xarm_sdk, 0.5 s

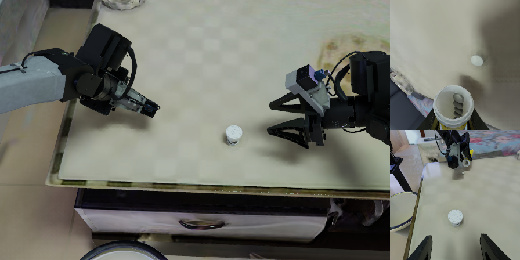R 336 -142 99, 15 92 -36, 99 -17 -1, 59. L 451 192 39, 60 -2 -80, -73 41 -55, 31. Camera -120 0 718, 57 1 -82, 2 -100 0
right.set_servo_cartesian([336.2, -142.1, 99.5, -177.6, -69.0, 78.2])
right.set_gripper_position(541)
left.set_servo_cartesian([450.6, 191.7, 39.0, -145.7, 13.6, -110.6])
left.set_gripper_position(283)

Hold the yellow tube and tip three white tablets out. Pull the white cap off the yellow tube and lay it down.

right.set_servo_cartesian([335.9, -142.1, 99.4, -177.6, -69.0, 78.1])
right.set_gripper_position(551)
left.set_servo_cartesian([450.3, 191.0, 39.0, -145.5, 13.9, -110.7])
left.set_gripper_position(0)
